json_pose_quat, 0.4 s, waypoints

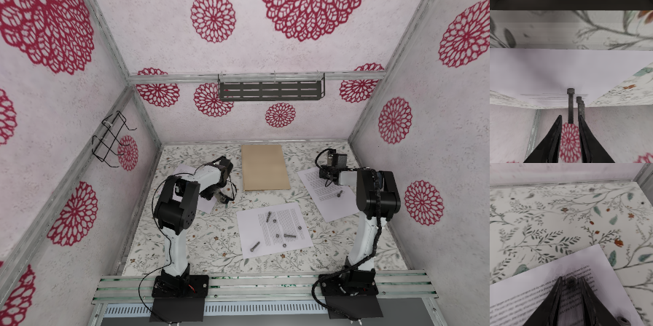R 526 -359 17, 71 -7 -70, -10 -99 0, 26. L 382 271 55, 23 57 -79, -93 37 0, 25. Camera -125 61 880, 63 0 -77, -1 -100 -1
{"right": {"position": [0.526, -0.359, 0.017], "rotation": [0.019, 0.921, -0.048, 0.387], "gripper": 0.026}, "left": {"position": [0.382, 0.271, 0.055], "rotation": [0.268, -0.531, 0.783, 0.180], "gripper": 0.025}}

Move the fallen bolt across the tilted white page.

{"right": {"position": [0.519, -0.360, 0.024], "rotation": [0.019, 0.929, -0.050, 0.366], "gripper": 0.028}, "left": {"position": [0.378, 0.263, 0.064], "rotation": [0.269, -0.532, 0.783, 0.176], "gripper": 0.033}}
